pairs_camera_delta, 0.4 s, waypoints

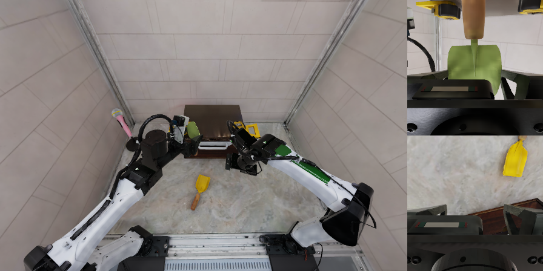R 146 150 669, -17 48 86, -97 -23 -6, 85. L -41 -9 590, 59 -50 64, -81 -41 43, 72. Camera 811, 0 -64 -77

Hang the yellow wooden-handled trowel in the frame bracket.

R: position x=-49 y=+19 z=+24 rotation rx=-4.1 ry=+5.0 rz=+2.7 grip=+1 | L: position x=-46 y=-54 z=-22 rotation rx=+11.4 ry=+1.2 rz=-0.2 grip=-40
